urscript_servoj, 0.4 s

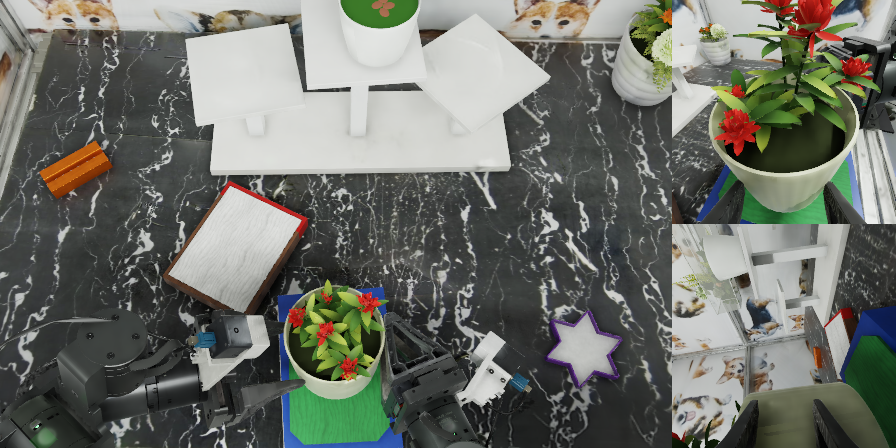R joints 84 64 18 34 59 107, 173 -44 187, 91 41 -11, -15 7 -99, 40. L joints -40 37 20 -3 33 11, 147 67 187, 28 -91 -30, -96 -29 -1, 56. Camera -17 6 836, 44 1 -90, 2 -100 -1
servoj([1.4593, 1.1239, 0.3199, 0.6017, 1.0332, 1.8677]) # right
rq_move(142) # right
servoj([-0.6953, 0.6496, 0.3541, -0.0543, 0.5696, 0.2004]) # left
rq_move(98) # left

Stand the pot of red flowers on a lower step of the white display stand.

servoj([1.4327, 1.1074, 0.3153, 0.6234, 0.8599, 1.8290]) # right
servoj([-0.7185, 0.6788, 0.3936, -0.0173, 0.5749, 0.1865]) # left
rq_move(99) # left
